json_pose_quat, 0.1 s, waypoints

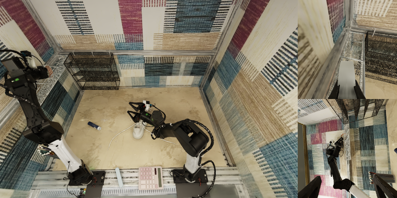R 337 48 244, 46 87 19, -6 25 -97, 85. L 507 556 419, 91 19 -38, 21 -98 0, 20. Camera -113 -64 884, 63 -1 -78, -2 -100 -1
{"right": {"position": [0.337, 0.048, 0.244], "rotation": [0.763, -0.602, 0.203, -0.124], "gripper": 0.085}, "left": {"position": [0.507, 0.556, 0.419], "rotation": [0.060, -0.825, -0.085, -0.555], "gripper": 0.020}}

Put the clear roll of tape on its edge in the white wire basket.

{"right": {"position": [0.337, 0.049, 0.242], "rotation": [0.763, -0.599, 0.205, -0.127]}, "left": {"position": [0.507, 0.552, 0.411], "rotation": [0.048, -0.832, -0.085, -0.546], "gripper": 0.014}}
